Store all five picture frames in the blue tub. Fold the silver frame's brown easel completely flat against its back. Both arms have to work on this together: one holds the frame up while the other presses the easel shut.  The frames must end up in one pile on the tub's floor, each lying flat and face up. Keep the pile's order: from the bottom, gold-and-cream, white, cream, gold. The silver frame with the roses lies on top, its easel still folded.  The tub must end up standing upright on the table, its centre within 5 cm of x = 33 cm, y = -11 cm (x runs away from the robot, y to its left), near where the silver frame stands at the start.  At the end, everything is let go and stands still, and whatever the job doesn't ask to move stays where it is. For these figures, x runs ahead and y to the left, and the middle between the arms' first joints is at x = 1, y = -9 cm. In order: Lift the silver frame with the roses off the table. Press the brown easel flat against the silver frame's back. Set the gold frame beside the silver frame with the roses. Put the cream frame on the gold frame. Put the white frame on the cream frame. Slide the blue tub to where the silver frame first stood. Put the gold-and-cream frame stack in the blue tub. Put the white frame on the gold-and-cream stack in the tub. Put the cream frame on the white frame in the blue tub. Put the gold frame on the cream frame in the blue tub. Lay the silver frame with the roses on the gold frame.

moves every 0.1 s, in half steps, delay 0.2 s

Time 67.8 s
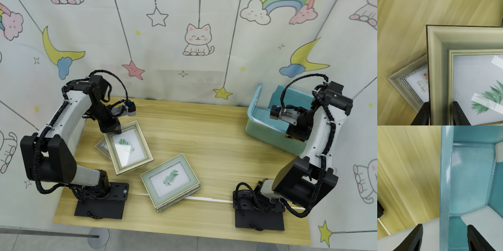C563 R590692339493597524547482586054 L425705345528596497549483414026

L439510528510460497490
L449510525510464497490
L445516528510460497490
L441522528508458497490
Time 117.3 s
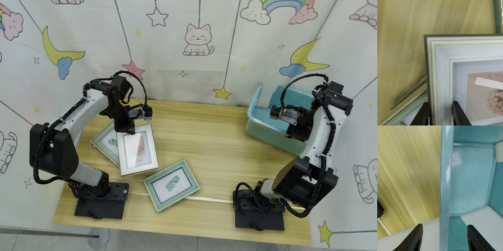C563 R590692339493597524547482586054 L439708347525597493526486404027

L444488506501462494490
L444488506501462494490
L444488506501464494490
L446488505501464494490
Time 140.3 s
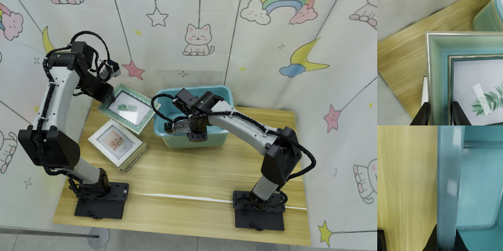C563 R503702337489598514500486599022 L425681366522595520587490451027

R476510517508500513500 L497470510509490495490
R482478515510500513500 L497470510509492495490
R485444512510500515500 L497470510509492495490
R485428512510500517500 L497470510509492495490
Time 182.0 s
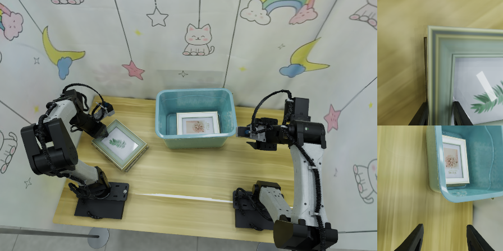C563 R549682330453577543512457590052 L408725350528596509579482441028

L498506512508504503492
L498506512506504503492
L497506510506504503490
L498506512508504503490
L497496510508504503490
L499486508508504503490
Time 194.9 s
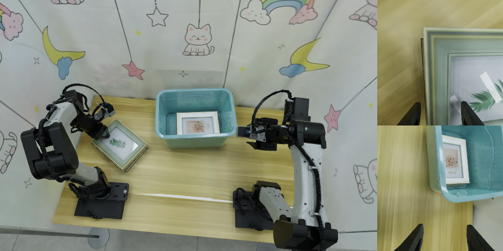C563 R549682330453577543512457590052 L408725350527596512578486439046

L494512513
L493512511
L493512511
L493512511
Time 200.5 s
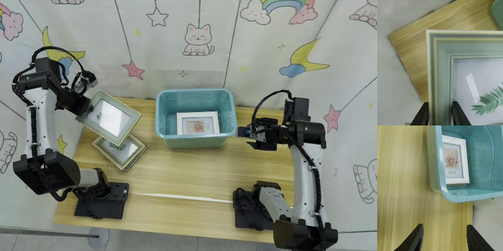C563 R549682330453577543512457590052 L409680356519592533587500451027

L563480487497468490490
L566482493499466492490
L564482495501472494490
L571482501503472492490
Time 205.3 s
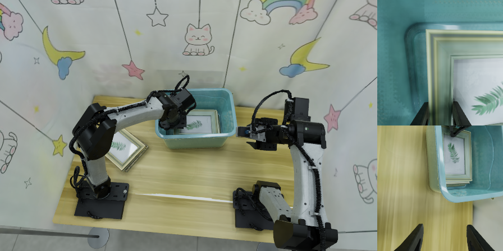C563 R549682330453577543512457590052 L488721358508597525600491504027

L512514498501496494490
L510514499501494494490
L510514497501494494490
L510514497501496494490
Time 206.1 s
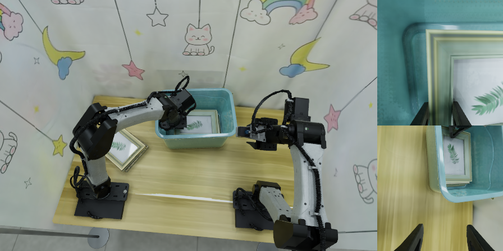C563 R549682330453577543512457590052 L489721358508596525599490504027

L508510499501494496490
L508510499501494496490
L508510499501494496490
L508510499501494496490
L508510499501494496490
L506510499499496496490
L504508497
L504506497
L502504498
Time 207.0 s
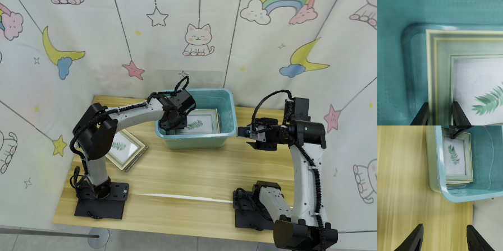C563 R549682330453577543512457590052 L489722359509596526599489506027

L502504498
L501504496
L501504496
L501504496
L501504496
L501504496
L501504496
L499504496
L500502498
hold
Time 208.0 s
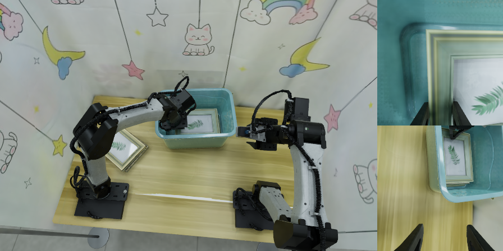C563 R549682330453577543512457590052 L490722359510596526599488507027

hold
L500500498500500500514
L500498498500500500512
L500494498500500500510
L497492496
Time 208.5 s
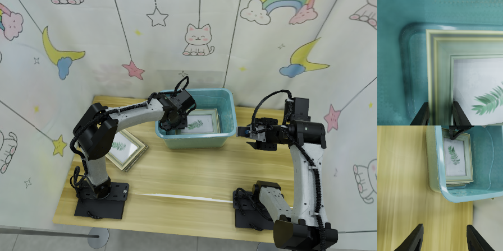C563 R549682330453577543512457590052 L490722359510596526599487507038

L501454496
L506416497
L514372498502500502500
L514348496504500503500
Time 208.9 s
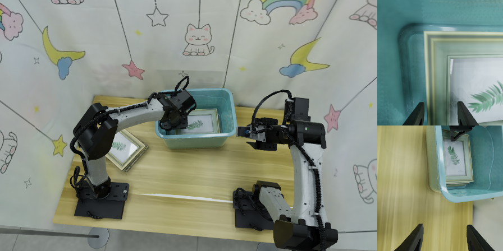C563 R549682330453577543512457590052 L491721359511596526599487507038

L502344488505500505500
L489352481504500512500
L445380479502506516500
L410406478501514520500
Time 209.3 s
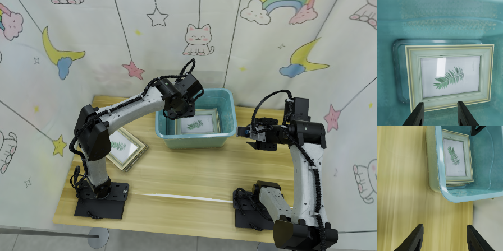C563 R549682330453577543512457590052 L500694361519593532598478504038

L380456476499522524500
L368466479500530518500
L368474479502534512500
L405478481501530508500
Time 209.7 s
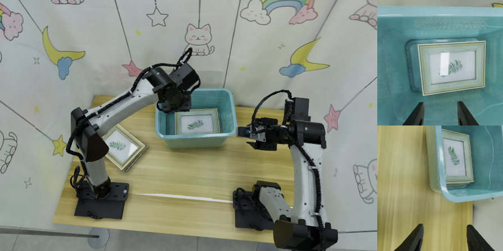C563 R549682330453577543512457590052 L489686359515594531599485499038

L419486481501532506505
L419492481501536506505
L402496479501538504500
L423486486504532501500
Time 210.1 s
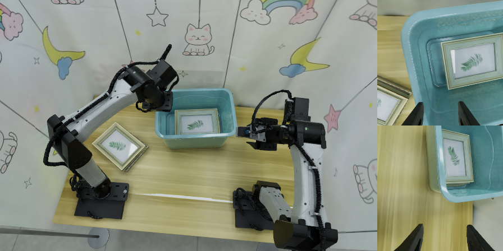C563 R549682330453577543512457590052 L475686357515595527599488488042

L431482485508534499500
L429486485506538499500
L415494483504540499500
L432488489506532499500
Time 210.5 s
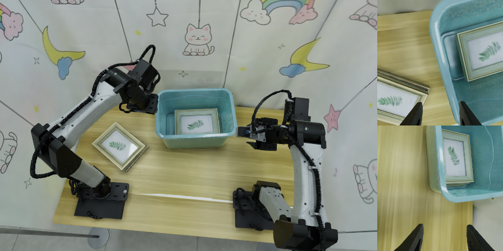C563 R549682330453577543512457590052 L462687356517595525597489477042

L435488481506536499505
L430492477504540499505
L414496475502540500500
L432494475502534500500
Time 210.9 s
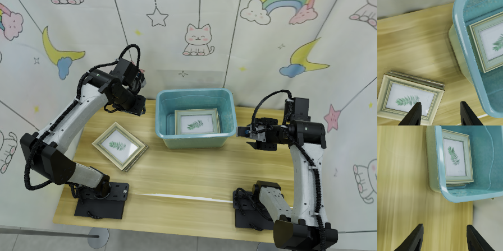C563 R549682330453577543512457590052 L450687357520595524593489466046

L439498468500538500500
L435504464498542500500
L418508463498544500500
L439504464498536500500
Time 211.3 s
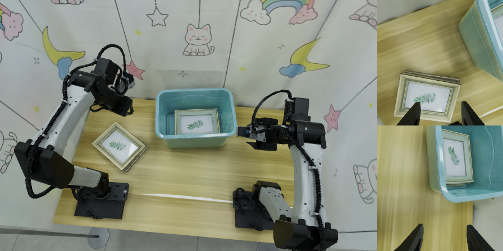C563 R549682330453577543512457590052 L437688357523595523589489456046

L448514461498536500500
L452524460498532498500
L436536460496528499500
L453522468498522498500
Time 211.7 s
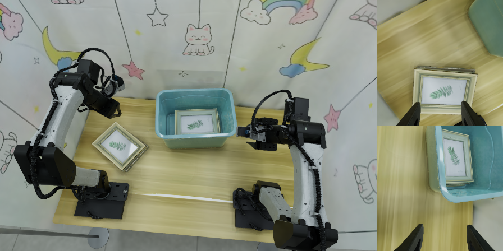C563 R549682330453577543512457590052 L426692356524595520584490447046

L464528475499522496500
L469542478499518496500
L461556477497514494500
L468542486499512496500
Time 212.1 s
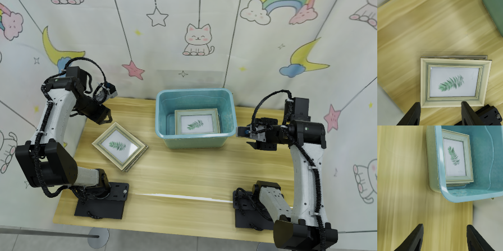C563 R549682330453577543512457590052 L417699353524596515582488443047

L475534495501512496500
L482532498501512496500
L483534494499510496500
L485530492499508494500
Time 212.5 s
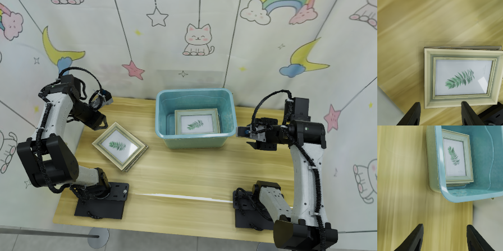C563 R549682330453577543512457590052 L411706351524596513581488443046

L489522491501508496500
L491516491501508496500
L495514491499508494500
L495512491499508494500
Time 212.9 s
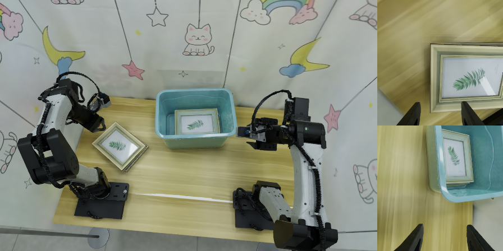C563 R549682330453577543512457590052 L408711352524596513581488442046

L497514490497506494500
L496514488497506494500
L500510488497506494500
L502506488499506494500
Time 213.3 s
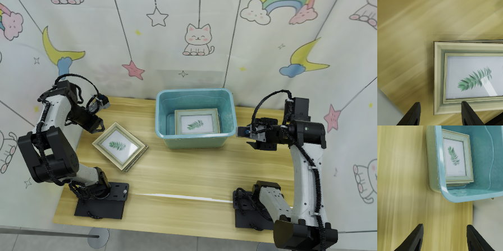C563 R549682330453577543512457590052 L406713352524596513580488441047

L504500487499506494500
L506498487499504494500
L506498487499504494500
L506498487499504494500
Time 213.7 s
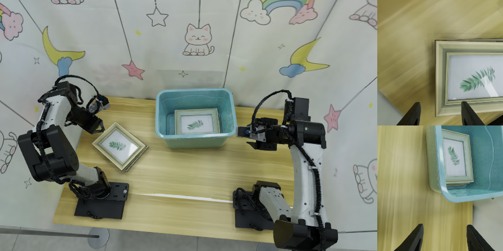C563 R549682330453577543512457590052 L405714352524596513580488441047

L506496487497504494500
L506496487497504494500
L506496487497504494500
L506496487497504494500
L506496487499504494500
L506496487499504494500
L506496487497504494500
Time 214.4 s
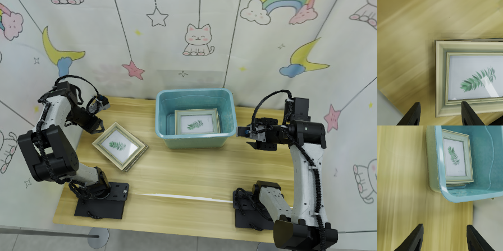C563 R549682330453577543512457590052 L405714352524596513580488441047

L506496487497504494500
L506496487497504494500
L508518487497504494500
L510542485497504494500
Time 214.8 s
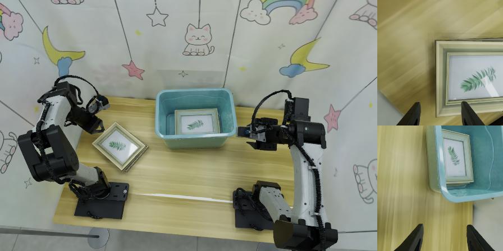C563 R549682330453577543512457590052 L405714352524596513580488441047

L510562483497504494500
L509566489499504496500
L506542499504504497500
L503532508506504497500
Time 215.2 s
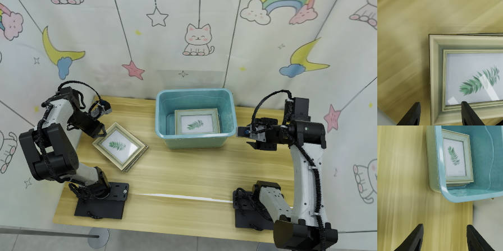C563 R549682330453577543512457590052 L406721349525596510579485441047

L503530510506504497500
L504524503504504497500
L506526497
L506522499
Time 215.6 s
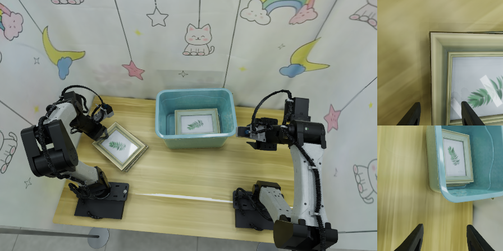C563 R549682330453577543512457590052 L406728350525596511579486441047

L506524499
L506518497
L505512495
L505512495
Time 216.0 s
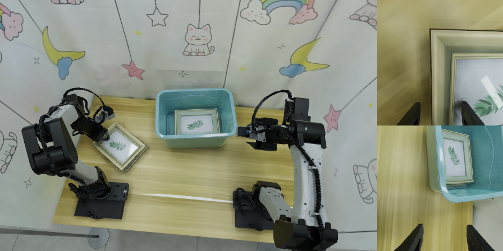C563 R549682330453577543512457590052 L406731350525596512579487441047

L507512495
L507512495
L507512495
L505512493
L505512493499504496486
L505512493499504496486
L503512496500504498492
L498514498
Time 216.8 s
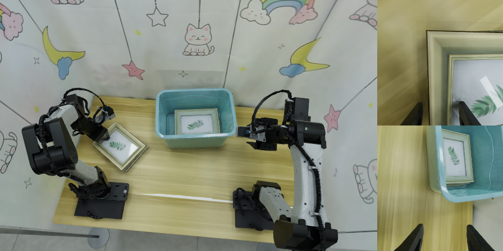C563 R549682330453577543512457590052 L407731349528595512579484440035

L498514498
L498514498
L498514498500504502484
L498514498500504502484
L495508495498504502490
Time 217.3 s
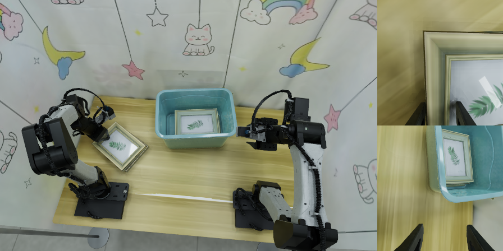C563 R549682330453577543512457590052 L407730350528595512579485440031

L500500500500500500493
L500500500500500500493
L500500500500500500493
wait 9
L500500500500500500474
L500502500
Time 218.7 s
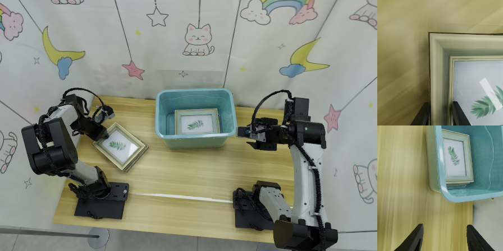C563 R549682330453577543512457590052 L407730350528595513579485441027

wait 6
L500498500
L500492500
L500482500
L500470500
L500452500
L498436502502498500490
L500408502504494501490
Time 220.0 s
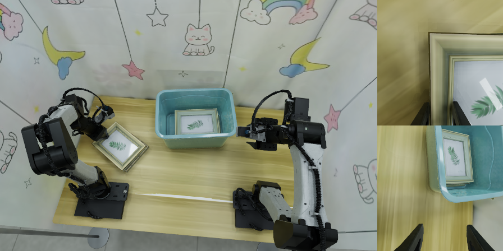C563 R549682330453577543512457590052 L407730350528595513579485441026

L501390496506492499490
L505372489506488499490
L506366483504486497490
L509362477501482496490
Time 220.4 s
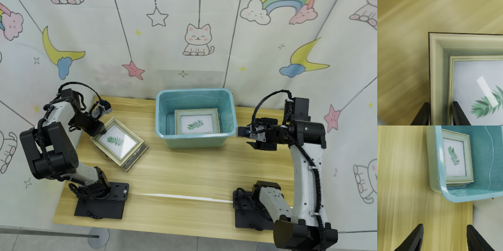C563 R549682330453577543512457590052 L405719354526595520580491440026

L512362472501480496490
L516364470501476494490
L522366469501476494490
L534374469501474494490
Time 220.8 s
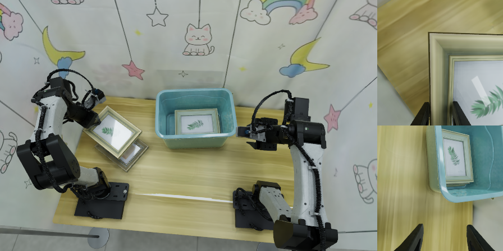C563 R549682330453577543512457590052 L405702355523594526584495445026

L544380470503474494490
L564396469501472494490
L573408470499470494490
L581428475497468494490
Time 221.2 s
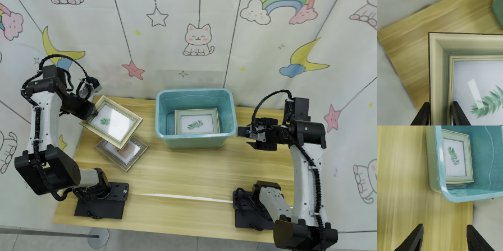C563 R549682330453577543512457590052 L409688356522592531587495452026

L582444479497464494490
L558456480499466496490
L554458485502466498490
L557456492506464497490
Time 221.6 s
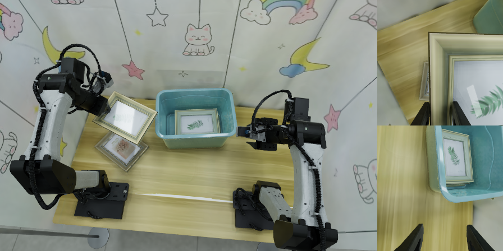C563 R549682330453577543512457590052 L425682355522593529590492458026

L552456495508470497490
L559458502507468495490
L560462512510466497490
L555464517510470497490
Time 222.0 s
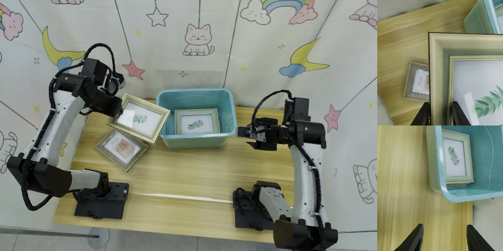C563 R549682330453577543512457590052 L437682352519594527594490467026

L563464518511470494490
L566462523513466494490
L558458524515470494490
L568460525515470492490
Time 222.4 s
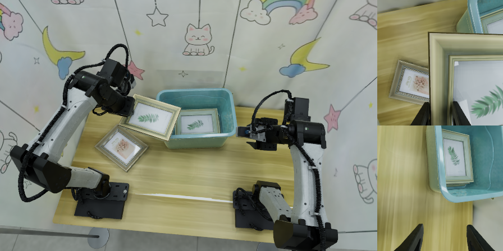C563 R549682330453577543512457590052 L447682352516595526596491474026

L568460527513468492490
L560458526515470492490
L568460525515472492490
L568460523515470492490
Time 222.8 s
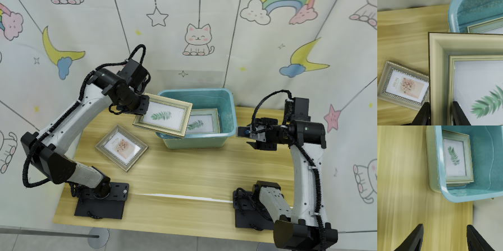C563 R549682330453577543512457590052 L459683353513596526598491482026

L562458524515472492490
L565464521513472490490
L565468521511470490490
L555466521511474492490
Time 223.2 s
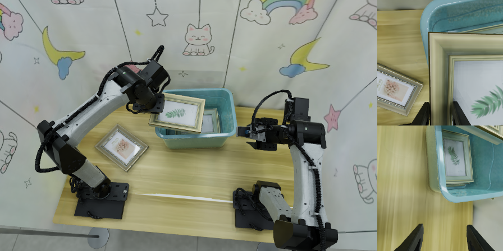C563 R549682330453577543512457590052 L471683355512596527599491489026

L557480519509476493490
L555490517509474495490
L551512517507476495490
L549528518507478493490
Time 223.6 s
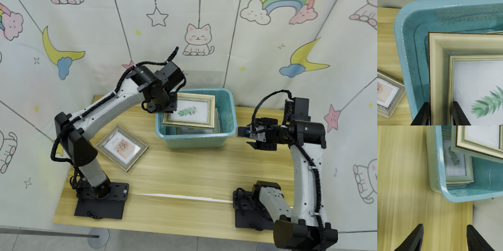C563 R549682330453577543512457590052 L483686356510596527599490499026

L533540520507482493490
L521552519507484493490
L514538516507488493490
L516540516509492493490
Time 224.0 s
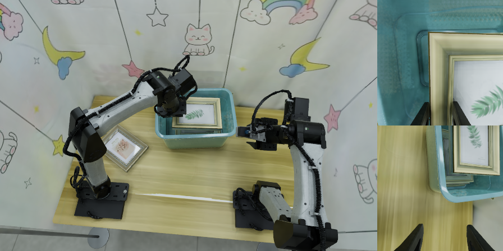C563 R549682330453577543512457590052 L489696356508597524599491505026

L519540518509494491490
L517530518509494491490
L516530516509494491490
L517524518511494490490
